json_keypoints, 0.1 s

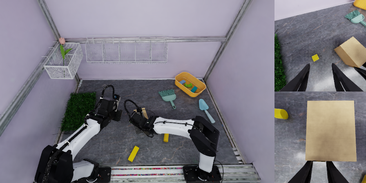R 268 31 54, 48 13 -87, 23 -97 -2, 32. L 332 180 137, 65 -24 -72, -34 -94 0, 53. Camera -126 59 878, 64 -1 -77, -1 -100 0
{"right": {"points": [210.5, 15.2, 158.4, 262.0, 56.1, 54.7, 274.2, 5.4, 53.8]}, "left": {"points": [253.5, 208.1, 223.6, 319.1, 145.4, 136.9, 344.4, 214.3, 137.3]}}

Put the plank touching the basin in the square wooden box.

{"right": {"points": [203.3, 11.2, 169.6, 252.4, 57.5, 65.0, 267.4, -7.0, 64.5]}, "left": {"points": [228.2, 208.0, 220.4, 292.5, 149.1, 129.9, 315.2, 220.1, 130.6]}}
